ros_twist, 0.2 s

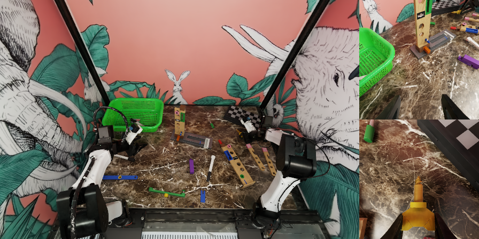R 441 -345 54, 53 25 -81, 39 -92 -3, 39. L 315 243 181, 55 -65 -52, -77 -64 -1, 55. Camera -122 54 879, 64 0 -77, 1 -100 1

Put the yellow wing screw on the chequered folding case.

right_twist: {linear: {x: 0.001, y: 0.001, z: -0.039}, angular: {x: 0.02, y: 0.00, z: 0.00}}
right_gripper: {position: 0.000}
left_twist: {linear: {x: 0.000, y: 0.000, z: 0.000}, angular: {x: 0.00, y: 0.00, z: 0.00}}
left_gripper: {position: 0.056}
